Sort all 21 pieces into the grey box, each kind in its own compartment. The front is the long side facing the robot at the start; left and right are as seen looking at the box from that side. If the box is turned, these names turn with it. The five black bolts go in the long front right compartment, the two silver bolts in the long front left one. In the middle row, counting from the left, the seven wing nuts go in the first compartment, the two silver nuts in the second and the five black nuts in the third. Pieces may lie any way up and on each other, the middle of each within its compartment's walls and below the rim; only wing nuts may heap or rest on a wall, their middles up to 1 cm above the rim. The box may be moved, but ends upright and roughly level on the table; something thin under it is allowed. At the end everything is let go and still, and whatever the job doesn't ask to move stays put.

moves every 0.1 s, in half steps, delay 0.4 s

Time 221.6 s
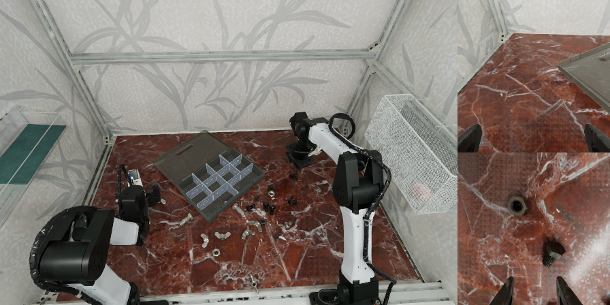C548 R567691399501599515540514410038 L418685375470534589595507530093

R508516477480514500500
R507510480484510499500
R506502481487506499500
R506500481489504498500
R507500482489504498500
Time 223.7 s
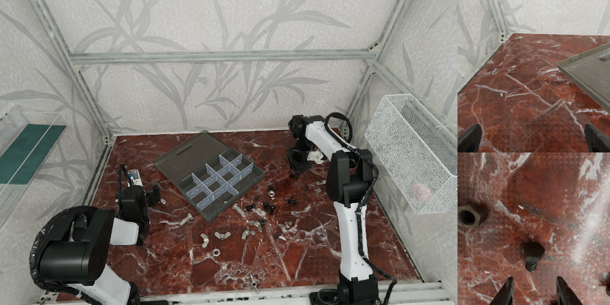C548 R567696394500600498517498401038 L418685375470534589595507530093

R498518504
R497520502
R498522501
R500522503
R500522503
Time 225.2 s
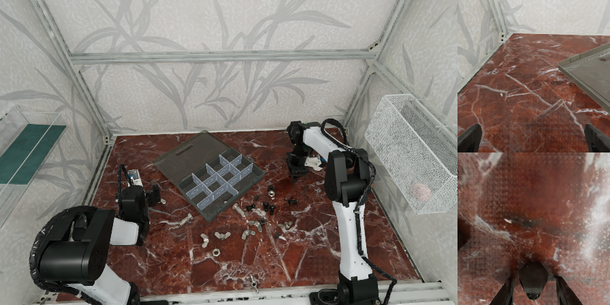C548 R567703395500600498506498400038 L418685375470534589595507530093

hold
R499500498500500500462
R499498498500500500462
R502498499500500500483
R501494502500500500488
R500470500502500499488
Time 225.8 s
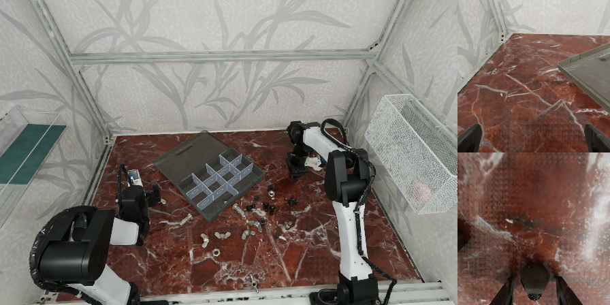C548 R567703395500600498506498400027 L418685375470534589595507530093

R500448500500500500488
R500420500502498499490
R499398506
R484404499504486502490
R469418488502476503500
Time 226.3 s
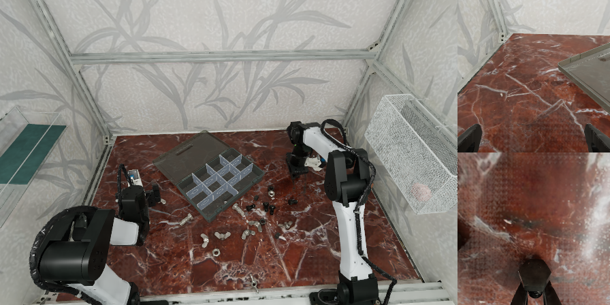C548 R567703395500600498506498400013 L418685375470534589595507530093

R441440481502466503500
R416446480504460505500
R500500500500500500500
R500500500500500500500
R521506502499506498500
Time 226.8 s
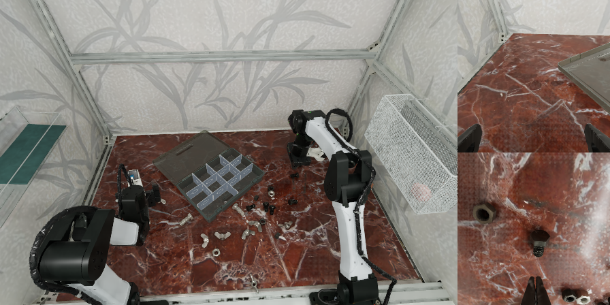C548 R565691396499600500510500400000 L418685375470534589595507530093

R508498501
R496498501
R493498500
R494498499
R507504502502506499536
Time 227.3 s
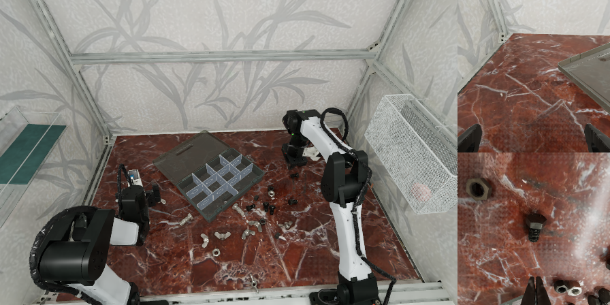C548 R561690395499600498516499401000 L418685375470534589595507530093

R522510506502514499536
R535524507502520499524
R539530509503522498500
R538528512504520499500
R525512514507514500500
R512498516510508500500
R507502512507504500500
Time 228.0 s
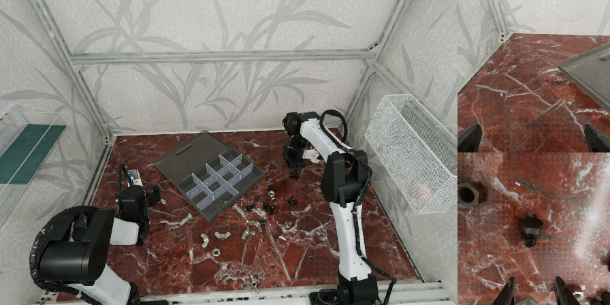C548 R563693394500600497512497401035 L418686375470534589595507530093

R507506510507504500500
R507508510504502499500
R506508508
R507506510
R508512507
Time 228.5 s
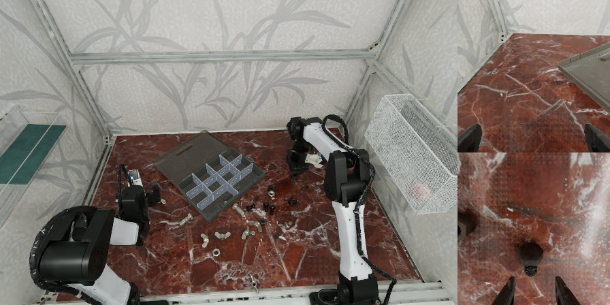C548 R566699395500600497505497400035 L418686375470534589595507530093

R507516502
R507516502
R506510505
R506504505
R506502505
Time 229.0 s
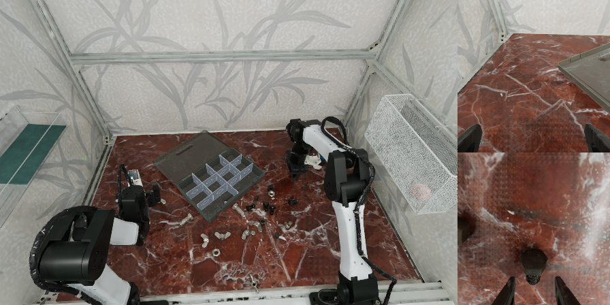C548 R566701395500600498505498400035 L418686375470534589595507530093

R507502502
R507502502
R507502502
R506502501
R506502501
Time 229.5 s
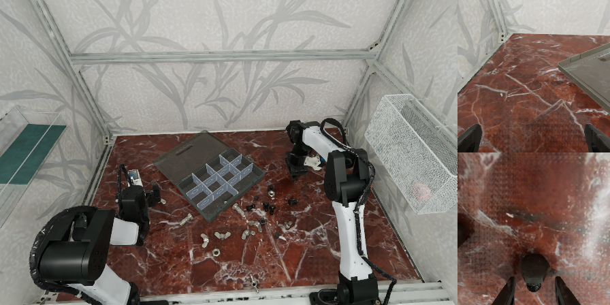C548 R566703395500600499505499400035 L418686375470534589595507530093

R504502499
R504502499
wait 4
R500500500500500500464
R500498500500500500464
R500496500500500500485
R498496501501500502487
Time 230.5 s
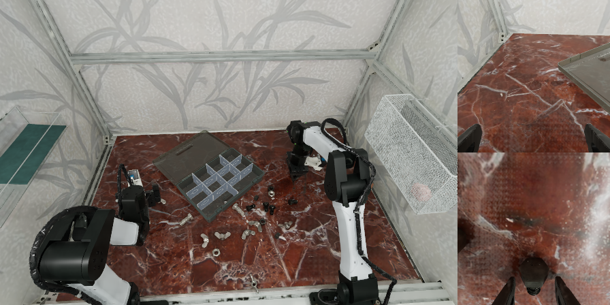C548 R567703395500600499504499400035 L418686375470534589595507530093

R498472501501500502488
R498448501501500502488
R498420501
R495398504504498502490
R479404498504486505490
R463420487500476507490
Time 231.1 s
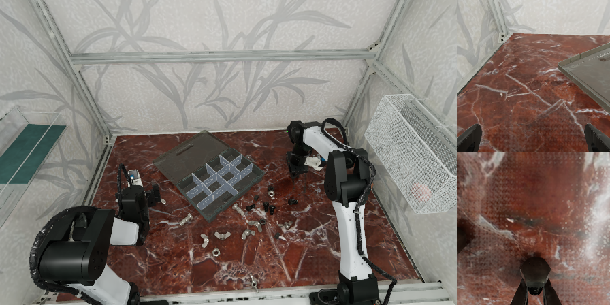C548 R567702395500600498504498400013 L418686375470534589595507530093

R436438480499466508490
R412448478501460512490
R403456482502460513490
R398466483503460515490
R402468488506462515490
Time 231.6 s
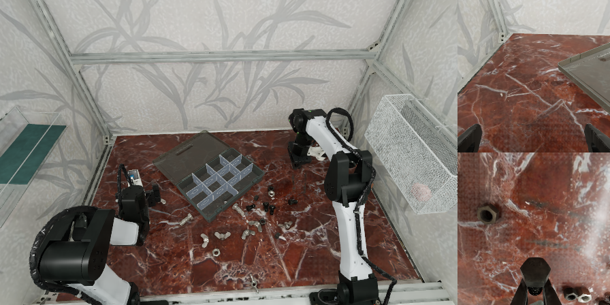C548 R566689397499600501508501400013 L418686375470534589595507530093

R404474491508462514490
R398480490508462514490
R395482493509460516490
R396486494507462517490
R398494493507460517490
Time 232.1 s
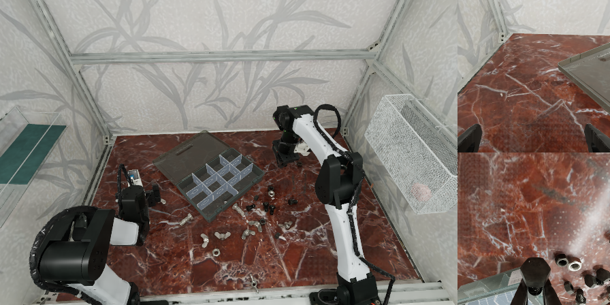C548 R549684394494600502530503405013 L418686375470534589595507530093

R399502495509458516490
R418502493508464514490
R437512502509468516490
R454518509511474515490
R469514508509480513490
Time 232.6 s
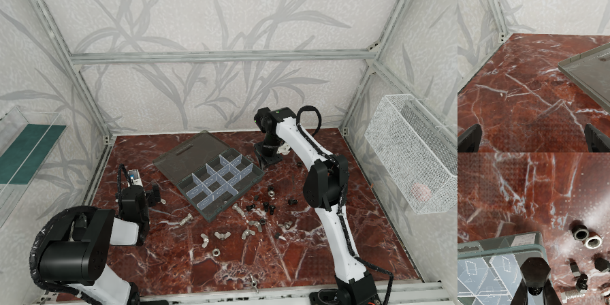C548 R532685392488599502550508414013 L418686375470534589595507530093

R476510508507486510490
R478500514508490511490
R479500513507494510490
R482508509503494508490
R484510505502496506490
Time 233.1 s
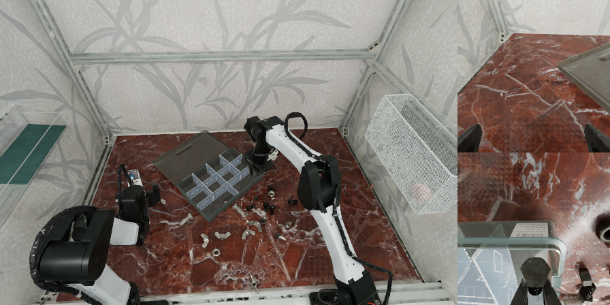C548 R525693390486599499562508422013 L418686375470534589595507530093

R484512505502496506490
R485512503502496506490
R485512503502496506490
R485512503502496506490
R484506505502496506490
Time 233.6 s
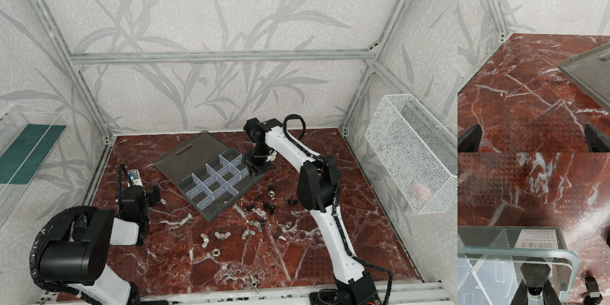C548 R524695391485599500564510423013 L418686375470534589595507530093

R485500503502496506490
R484496502502496506490
R484492505503496508490
R482492503503496508490
R484492502503496508490
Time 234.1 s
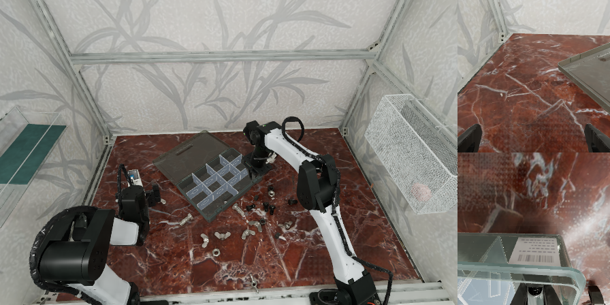C548 R524698391485599500564509423013 L418686375470534589595507530093

R487492502502496506490
R490492500
R493492500
R493492500
R496492501
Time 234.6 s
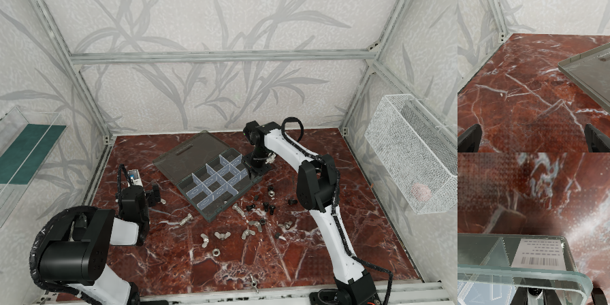C548 R524699391484599500564510424013 L418686375470534589595507530093

R497492502
R497494502
R500494503
R500494503
R500494503
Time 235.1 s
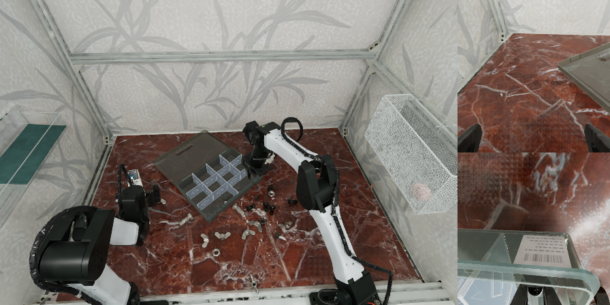C548 R523699391483599500565511424013 L418686375470534589595507530093

R500494503
hold
hold
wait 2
R502500499499500498514
R502498499500500500507
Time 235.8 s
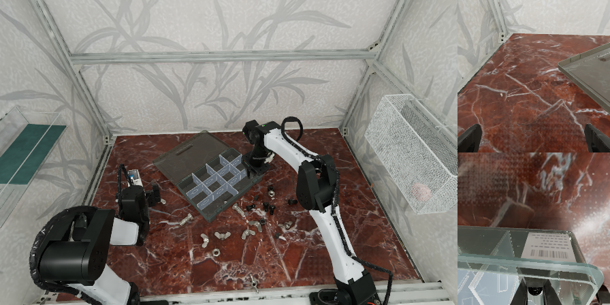C548 R522698392482598501565512425013 L418686375470534589595507530093

R502498499500500500506
R500500497
R502476499501500502500
R502454499504500502500
R503426500505502504500
R503408500507502502500
R521416487503512500500
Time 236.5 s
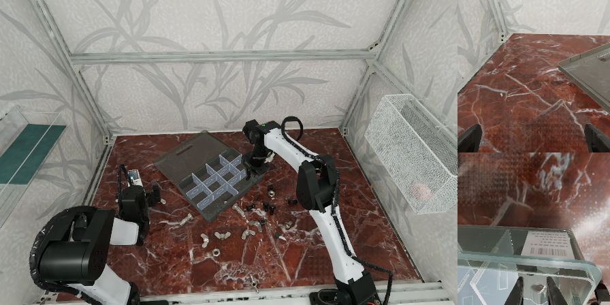C548 R522697391482598500565512425020 L418686375470534589595507530093

R540438470496522495500
R567470449490530490514
R580480446489534488514
R584482456493534488508
R585484470500536490520
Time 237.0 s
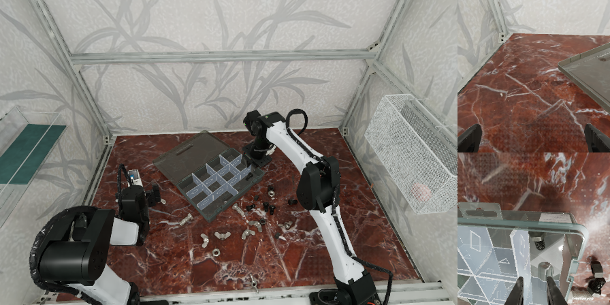C548 R522686392481598504564516424020 L418686375470534589595507530093

R585494467503534490520
R586500462503534490511
R565496477506528491500
R563500481507528492506
R568508477507528492506
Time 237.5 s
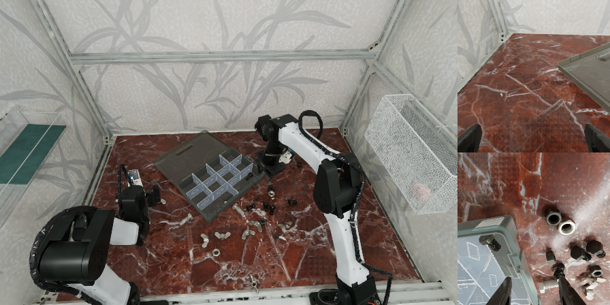C548 R535685380488599496551503414047 L418686375470534589595507530093

R580516461503532490500
R568508475506528491500
R563512478507528490500
R562522477507530490500
R563528471505528489500
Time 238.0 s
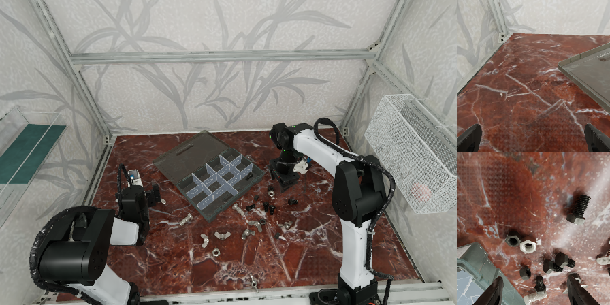C548 R547687372492600496537499407058 L418686375470534589595507530093

R553536481505528489500
R538536494506524491500
R523530501507518492500
R517530503506514495500
R515530504504510495500
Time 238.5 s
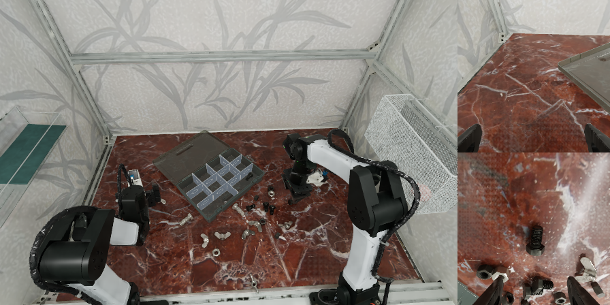C548 R559691364497600496522496403058 L418686375470534589595507530093

R516530501504508495500
R516530498501506494500
R516532495499506496500
R516532495498506494500
R515536494498506494500
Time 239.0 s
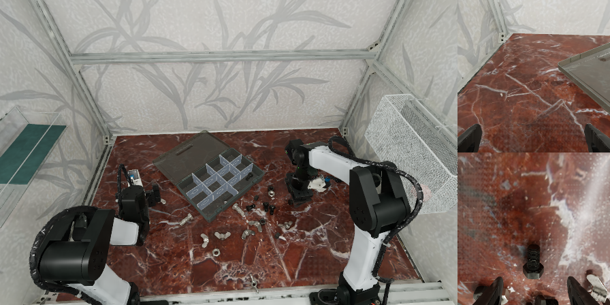C548 R560697364498600499515499401058 L418686375470534589595507530093

R517538493496506495500
R517536490495506494500
R516528491495504494500
R516524491495504494500
R517522490495504494500
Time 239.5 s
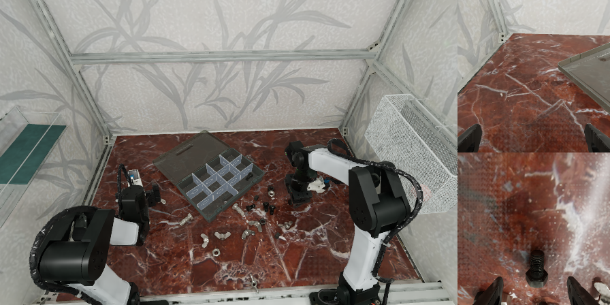C548 R560699365497600501515501401058 L418686375470534589595507530093

R516522488494506495500
R516522488494504495500
R516518488494504495500
R512512493496504495500
R506504498
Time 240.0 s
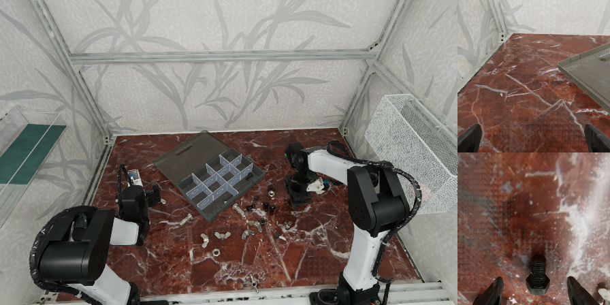C548 R560701365498600501515502401058 L418686375470534589595507530093

hold
hold
hold
hold
R499498498500500500460
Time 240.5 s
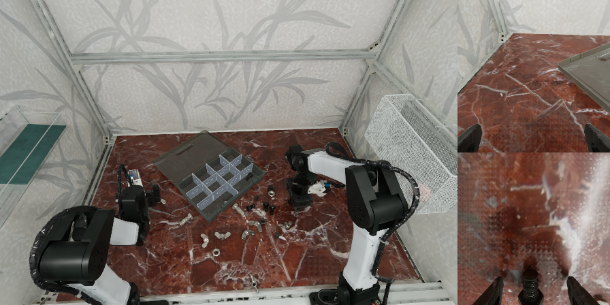C548 R562703364500600499513499401058 L418686375470534589595507530093

R499498498500500500460
R499496498500500500460
R498496501501498502480
R498494501501498502487
R498494501501498502488
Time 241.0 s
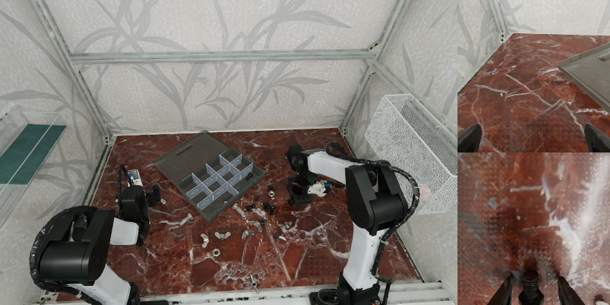C548 R562703364500600499512499401030 L418686375470534589595507530093

R498470501501500502488
R498446501
R494426502501496502490
R490406510507490502490
R467406522511480502490
R446412527514472502490
R423426534514466502490
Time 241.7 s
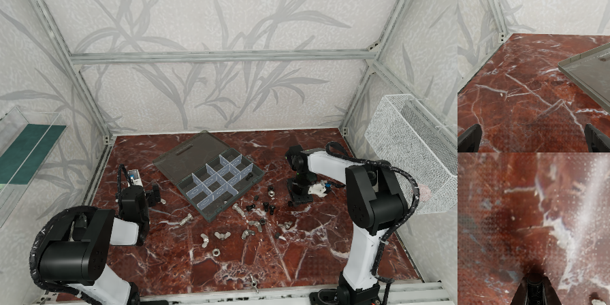C548 R563702363501600497512497401013 L418686375470534589595507530093

R415442533513464501490
R417458536509466498490
R443474524505476496490
R443478527505476496490
R439474528506476495490
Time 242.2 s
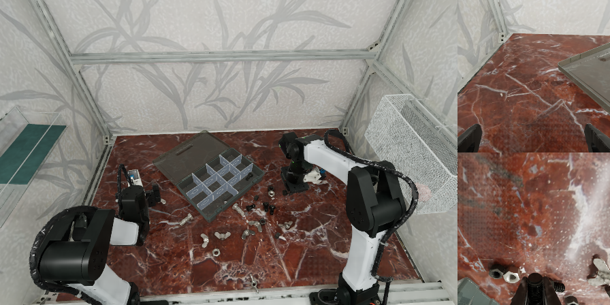C548 R554689369500600503523503403013 L418686375470534589595507530093

R422470540509470498490
R435472530509474498490
R437478529509474498490
R437480529508474497490
R421480538509470496490
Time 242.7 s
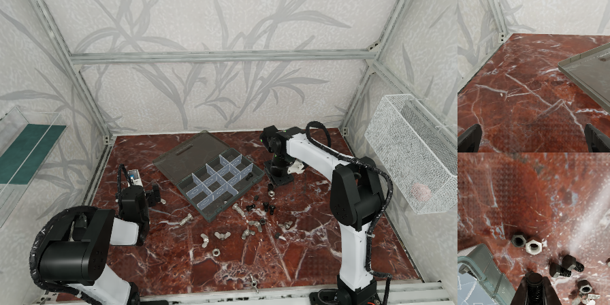C548 R541687374501600506538505407013 L418686375470534589595507530093

R434482529508474497490
R437490526509472496490
R442496525508470494490
R455494526509474496490
R464510519508476497490
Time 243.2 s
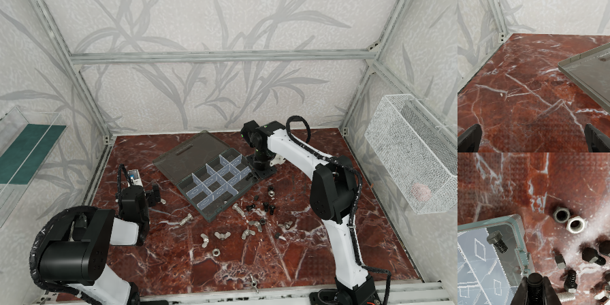C548 R527685382501599511551509414013 L418686375470534589595507530093

R482522509506478495490
R488516511508484497490
R491524512507488500490
R488524511507490502490
R488524511507492502490
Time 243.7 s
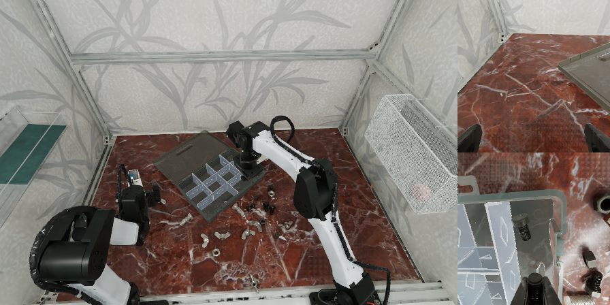C548 R518688385502599514562510422013 L418686375470534589595507530093

R488514514508492504490
R487508517508494504490
R489506515508494504490
R491506514508494504490
R493512510507496502490
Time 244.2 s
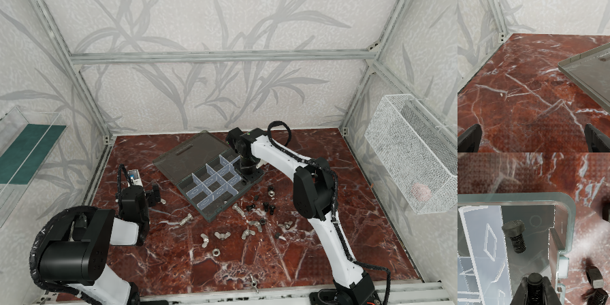C548 R519695385504599513565507425013 L418686375470534589595507530093

R493508510505496504490
R491498514507496502490
R491492514507496502490
R491492512505496504490
R494492512505496504490
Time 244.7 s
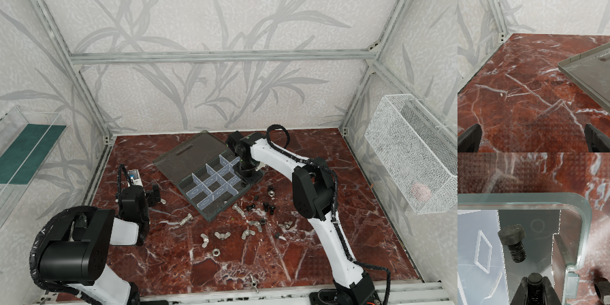C548 R519699385503599514566508425013 L418686375470534589595507530093

R493494510505496504490
R492494509504496502490
R495494506
R498494504
R498494504
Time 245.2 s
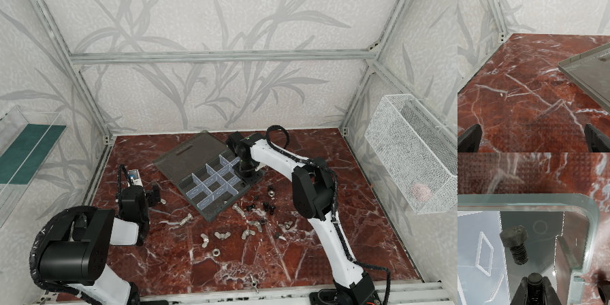C548 R518700386503599515566510426013 L418686375470534589595507530093

R497494502
R497494502
R498494504
R498494504
R500496503
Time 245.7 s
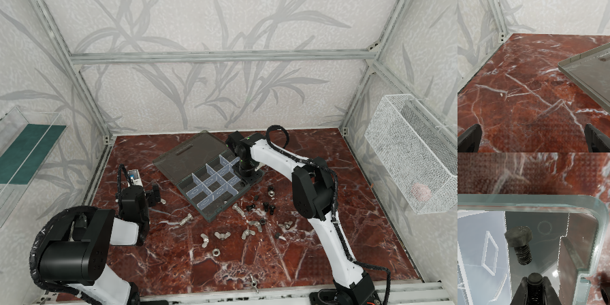C548 R518700387502599516567510427013 L418686375470534589595507530093

hold
hold
hold
R500500497500500500514
R500500497500500500507
R500498497500500500506
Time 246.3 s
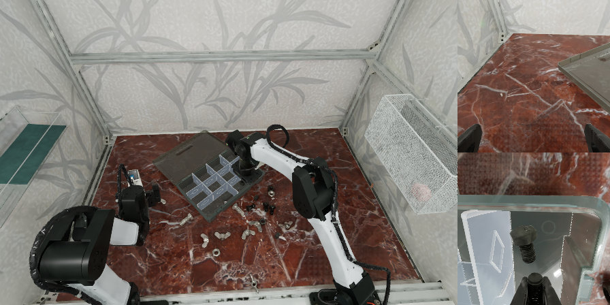C548 R518699387501599517567512427013 L418686375470534589595507530093

hold
R500478497
R496458495
R495428494
R493408490
R498420474493504498500
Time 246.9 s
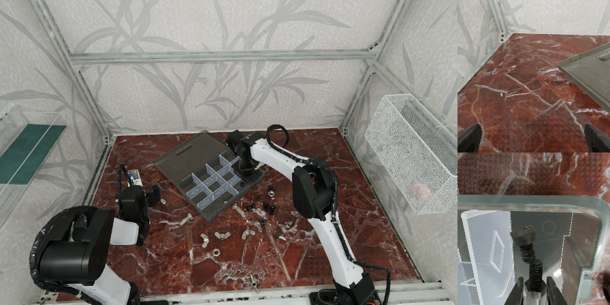C548 R518699387501599517567511427020 L418686375470534589595507530093

R503444460488506497500
R514486428478512494506
R520510406474516495506
R521520393474518499514
R516504394482518506511
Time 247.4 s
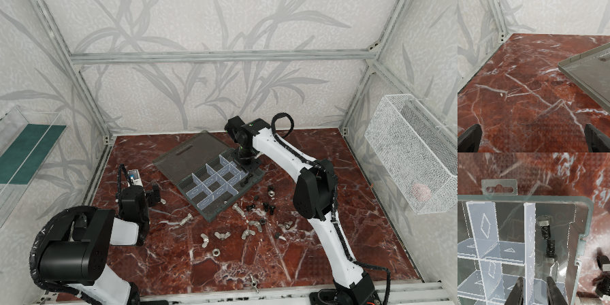C548 R515682389498598522567517428020 L418686375470534589595507530093

R507488411491520512506
R495480446499516513500
R492492456499514513500
R493504460497514510500
R499512451493512508500
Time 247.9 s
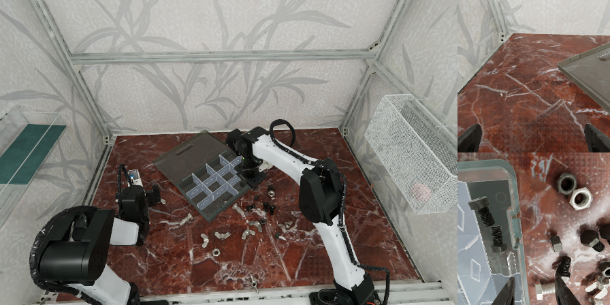C548 R521688372506600505561500421036 L418686375470534589595507530093

R498504457494512509500
R494496465497510510500
R494494475499508508500
R493496480499506508500
R496500481498506507500
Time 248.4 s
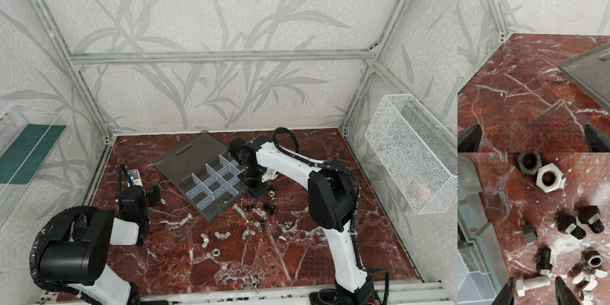C548 R522691364505600501556499417036 L418686375470534589595507530093

R497502480496506505500
R496502481496506505500
R496502481496506505500
R499500481498504504500
R499496481
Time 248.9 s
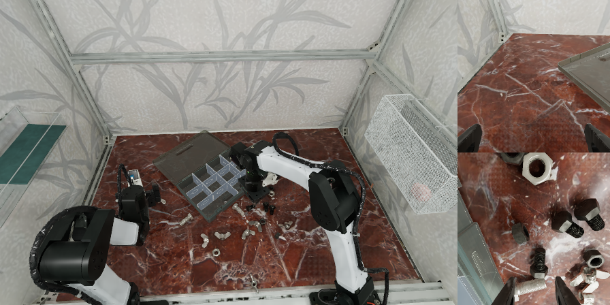C548 R522694362503600500553499415036 L418686375470534589595507530093

R497492482
R497488485
R498488484
R498488484
R498488484
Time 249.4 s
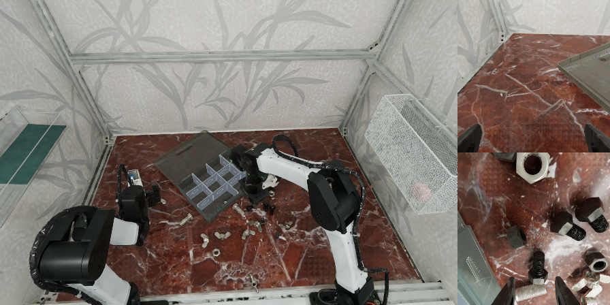C548 R522696362502600500551499414036 L418686375470534589595507530093

R497488490
R500494493
R502500496
R505502496
R503502498
R503502498
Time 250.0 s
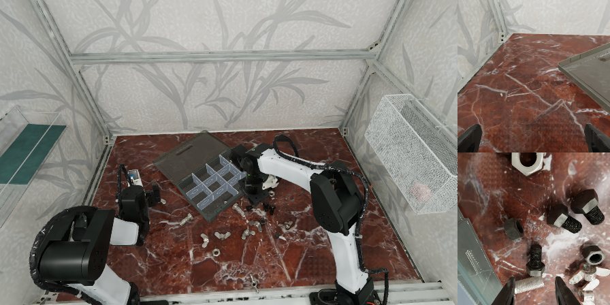C548 R521694360500600500551500414036 L418686375470534589595507530093

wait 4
R506510505500504500500
R509518508500508500500
R507528510500508500500
R501532512
R499534513
R499528513
